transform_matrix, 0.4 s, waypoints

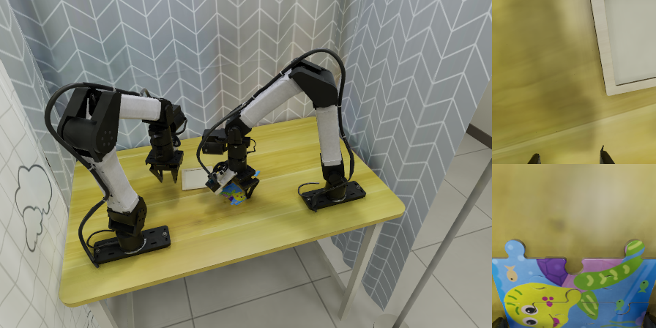R 121 -30 14, 0 0 -100, 91 41 0, 88. L 176 181 67, -2 1 -100, -37 -93 -1, 38. Camera -637 188 752, 74 -24 -63, -31 -95 0
right matrix: -0.408 0.913 0.004 0.121 0.913 0.408 -0.005 -0.030 -0.006 0.002 -1.000 0.014; gripper: 0.088
left matrix: 0.930 -0.366 -0.015 0.176 -0.366 -0.931 0.012 0.181 -0.019 -0.005 -1.000 0.067; gripper: 0.038

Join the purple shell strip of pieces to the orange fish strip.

right matrix: -0.400 0.916 0.032 0.125 0.916 0.398 0.058 -0.025 0.040 0.053 -0.998 0.038; gripper: 0.092
left matrix: 0.930 -0.367 -0.016 0.176 -0.367 -0.930 0.012 0.181 -0.019 -0.005 -1.000 0.066; gripper: 0.037
